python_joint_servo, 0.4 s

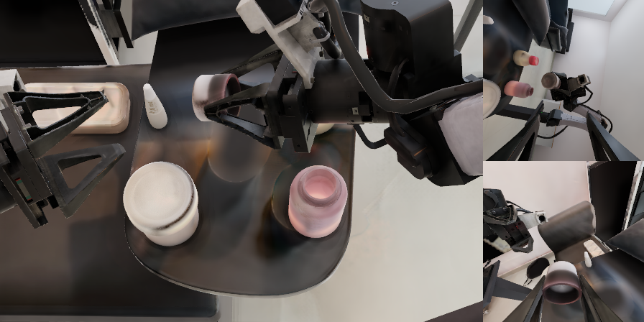R joints 9 88 21 42 -50 2, 302 -52 794, 46 84 -28, 77 -53 -35, 43. L joints 1 92 25 47 78 -80, 284 65 833, 20 -98 -8, 19 -4 98, 65. Camera -5 9 1328, 40 -9 -91, -32 -95 -5
right.servo_j([0.155, 1.535, 0.359, 0.725, -0.865, 0.031])
right.gripper.move(0.043)
left.servo_j([0.010, 1.614, 0.437, 0.821, 1.364, -1.403])
left.gripper.move(0.065)

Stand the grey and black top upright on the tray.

right.servo_j([0.118, 1.703, 0.392, 1.215, -1.372, -0.053])
right.gripper.move(0.041)
left.servo_j([-0.072, 1.730, 0.362, 1.362, 1.371, -1.593])
left.gripper.move(0.066)
